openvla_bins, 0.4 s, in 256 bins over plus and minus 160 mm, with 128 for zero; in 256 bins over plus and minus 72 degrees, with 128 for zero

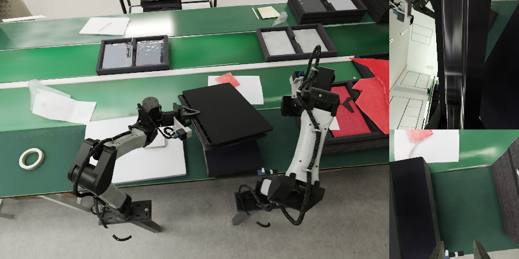R 339 -80 809, 3 -5 100, 100 1 -3, 30. L 9 -55 871, 98 -13 14, 0 75 66, 23. Camera 967, -2 -48 -87

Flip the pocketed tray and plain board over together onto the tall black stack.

128 128 128 128 128 128 80 128 118 111 90 135 118 0
